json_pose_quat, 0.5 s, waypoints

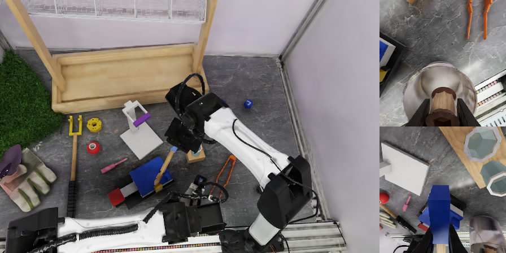R 282 -63 135, -2 27 -96, -47 -85 -23, 17. L 95 -87 90, 28 -19 -94, -51 -86 2, 32. Camera 5 -6 865, 42 -13 -90, -6 -99 11
{"right": {"position": [0.282, -0.063, 0.135], "rotation": [0.128, -0.962, 0.237, 0.042], "gripper": 0.017}, "left": {"position": [0.095, -0.087, 0.090], "rotation": [0.054, 0.951, -0.258, 0.162], "gripper": 0.032}}

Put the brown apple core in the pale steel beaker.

{"right": {"gripper": 0.000}, "left": {"position": [0.096, -0.083, 0.074], "rotation": [0.047, 0.951, -0.260, 0.160], "gripper": 0.028}}
